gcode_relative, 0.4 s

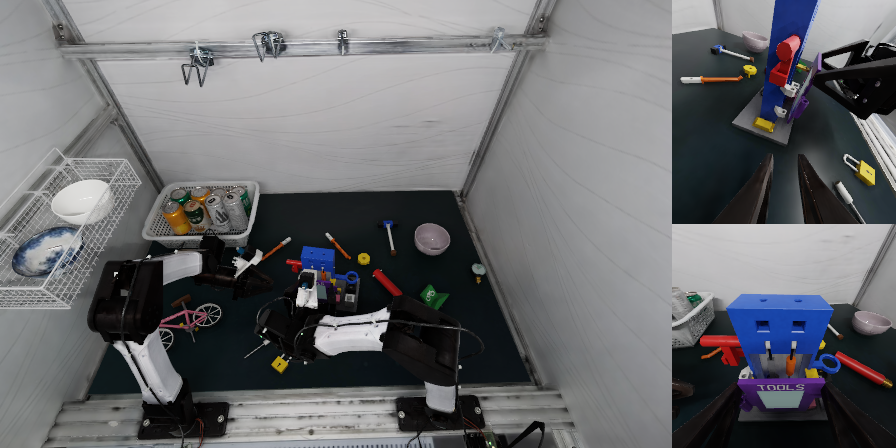R 278 -8 139, 96 -18 -23, -18 -98 2, 80. L 315 128 90, -3 -94 -35, -96 -7 27, 24. Camera -138 -58 879, 65 -1 -76, -2 -100 -1

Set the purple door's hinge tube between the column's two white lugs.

T1 G91 G1 X-0.5 Y0.2 Z-0.6 A0.1 B-0.2 C-0.3 S70.0
T2 G91 G1 X0.0 Y0.0 Z0.0 A0.0 B0.0 C0.0 S24.1
